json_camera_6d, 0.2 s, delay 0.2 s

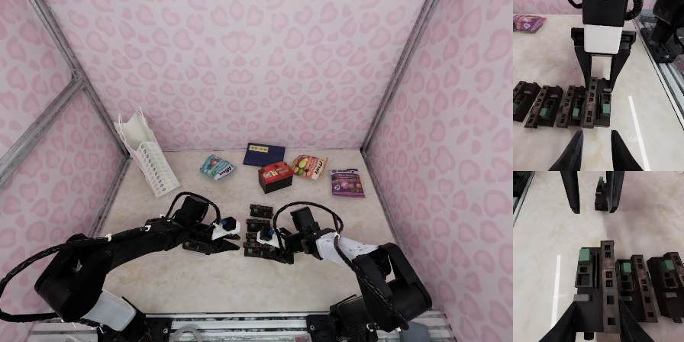R 34 269 851, -77 36 53, 8 -77 63, 41. L -67 234 818, 85 36 39, -2 75 -66, 32. Camera 880, -1 -65 -76
{"right": {"position": [0.034, 0.269, 0.851], "rotation": [-0.636, -0.530, -0.561, 0.082, -0.769, 0.634], "gripper": 0.041}, "left": {"position": [-0.067, 0.234, 0.818], "rotation": [0.530, -0.555, -0.642, -0.018, 0.749, -0.662], "gripper": 0.032}}

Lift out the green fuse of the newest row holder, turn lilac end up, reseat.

{"right": {"position": [0.036, 0.277, 0.856], "rotation": [-0.634, -0.544, -0.550, 0.081, -0.754, 0.652], "gripper": 0.000}, "left": {"position": [-0.041, 0.246, 0.810], "rotation": [0.537, -0.522, -0.663, -0.072, 0.754, -0.653], "gripper": 0.032}}
